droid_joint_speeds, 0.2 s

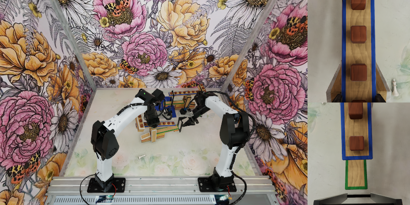R joints 8 114 90 -74 -46 -99, 332 -140 118, -18 69 -70, 97 23 -2, 47. L joints -40 110 108 -80 7 35, 286 42 176, 3 -18 -98, -97 -25 2, 31. Camera -124 54 866, 64 -1 -77, -1 -100 1

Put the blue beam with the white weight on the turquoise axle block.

[0.09, -0.04, -0.05, 0.10, -0.01, 0.13, 0.98, 0.00, 0.00, 0.00, 0.00, 0.00, 0.00, 1.00]
